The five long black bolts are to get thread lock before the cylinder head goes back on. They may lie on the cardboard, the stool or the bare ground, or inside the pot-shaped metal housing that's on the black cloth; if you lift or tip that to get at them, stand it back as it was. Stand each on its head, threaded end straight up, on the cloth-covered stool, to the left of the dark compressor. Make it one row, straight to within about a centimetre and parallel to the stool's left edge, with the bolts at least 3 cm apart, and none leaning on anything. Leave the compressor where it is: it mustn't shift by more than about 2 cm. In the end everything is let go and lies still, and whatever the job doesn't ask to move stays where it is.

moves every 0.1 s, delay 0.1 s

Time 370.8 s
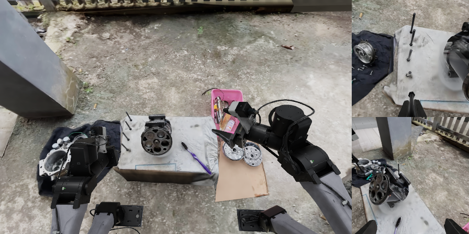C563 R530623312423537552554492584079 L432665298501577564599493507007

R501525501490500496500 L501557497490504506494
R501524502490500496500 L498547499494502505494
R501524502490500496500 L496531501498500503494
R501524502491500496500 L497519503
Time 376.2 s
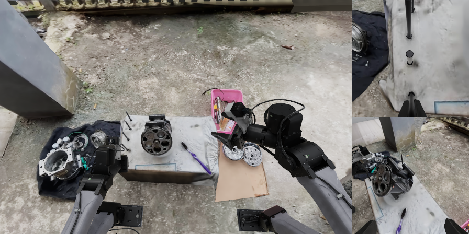C563 R530630312424544548553499585079 L434693297499584555600500501007

hold
hold
L499502499499500500514
L499502499
L499502499498500500522
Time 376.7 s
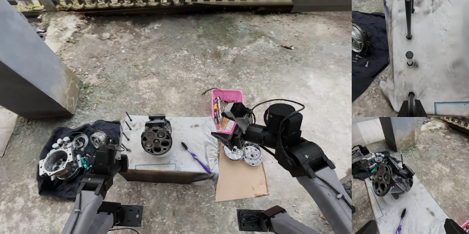C563 R530630312424544548553499585079 L434693297499584555600501501019

L500502499498500500511
L500502499498500500506
hold
hold
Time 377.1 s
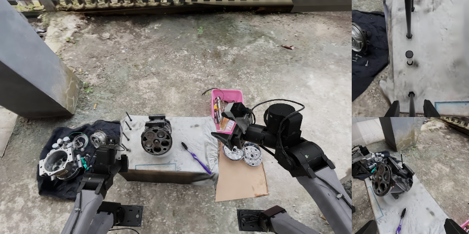C563 R530630312424544548553499585079 L434694297499584554600501501030

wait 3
L500496498
L500491497501500500500
L501479493
L501467489
